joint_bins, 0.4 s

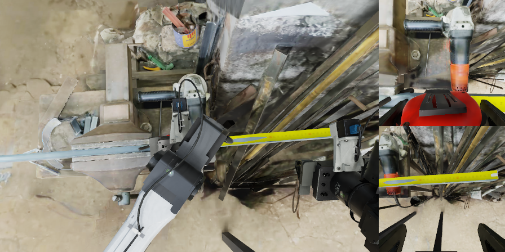R joints -13 78 99 -83 -7 -10, 283 -276 301, 48 1 -88, -1 -100 -2, 92. L joints -39 107 109 -71 -18 -38, 360 8 217, 45 3 -89, 5 -100 0, 92. Camera 232 13 896, 24 -4 -97, -5 -100 2

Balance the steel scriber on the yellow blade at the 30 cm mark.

128 128 128 128 128 128 255 128 142 175 94 128 128 255
